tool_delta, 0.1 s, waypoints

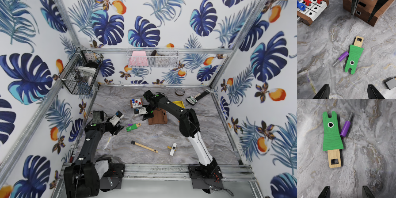R -40 828 494, -50 86 -10, -32 -8 95, 42. L -192 776 399, 51 71 49, 69 0 -72, 50. Camera 907, 0 78 63, 100 0 0

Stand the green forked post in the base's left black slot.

R509485515513500495499 L500499500500500500499
